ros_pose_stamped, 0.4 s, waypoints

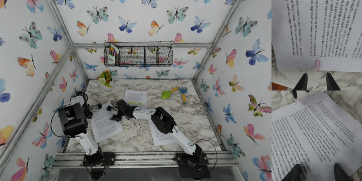R 317 258 15, 12 77 -63, 99 -13 2, 60. L 301 436 41, 1 3 -100, -88 -47 -2, 33. Camera -123 67 890, 63 -1 -78, -1 -100 0
right_pose: {position: {x: 0.3172, y: 0.2584, z: 0.0148}, orientation: {x: -0.677, y: -0.596, z: -0.331, w: 0.279}}
right_gripper: {position: 0.0597}
left_pose: {position: {x: 0.3014, y: 0.4360, z: 0.0414}, orientation: {x: -0.857, y: 0.514, z: 0.006, w: 0.014}}
left_gripper: {position: 0.0331}

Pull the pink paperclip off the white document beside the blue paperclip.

right_pose: {position: {x: 0.3139, y: 0.2460, z: -0.0122}, orientation: {x: -0.696, y: -0.598, z: -0.303, w: 0.258}}
right_gripper: {position: 0.0594}
left_pose: {position: {x: 0.2975, y: 0.4361, z: 0.0245}, orientation: {x: -0.853, y: 0.522, z: 0.006, w: -0.004}}
left_gripper: {position: 0.0343}
